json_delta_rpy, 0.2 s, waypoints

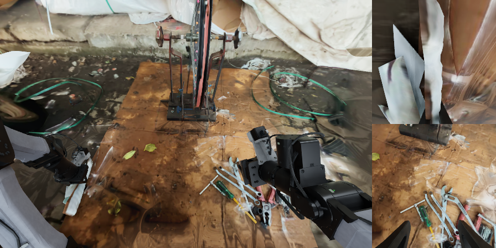R 266 -189 247, 63 17 -75, 27 -96 0, 65. L 278 446 23, -1 -4 -100, 3 -100 4, 8. Camera 52 5 711, 61 0 -79, 1 -100 0

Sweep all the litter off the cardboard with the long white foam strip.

{"right": {"rotation": {"roll": 0.0, "pitch": 0.1, "yaw": 0.0}, "grip": 0.71}, "left": {"position": {"x": -1.4, "y": 36.7, "z": 1.1}, "rotation": {"roll": 1.1, "pitch": 0.1, "yaw": -1.4}, "grip": 0.03}}
